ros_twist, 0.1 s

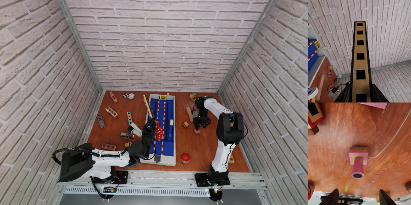R 311 -285 74, -28 -9 -96, 35 -94 -1, 55. L 242 68 279, 97 -18 14, -16 -10 98, 31. Camera -118 50 890, 63 1 -78, 2 -100 1

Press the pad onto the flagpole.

right_twist: {linear: {x: -0.072, y: -0.074, z: 0.070}, angular: {x: 0.04, y: -0.03, z: -0.18}}
right_gripper: {position: 0.056}
left_twist: {linear: {x: 0.000, y: 0.000, z: 0.000}, angular: {x: 0.00, y: 0.00, z: 0.00}}
left_gripper: {position: 0.000}
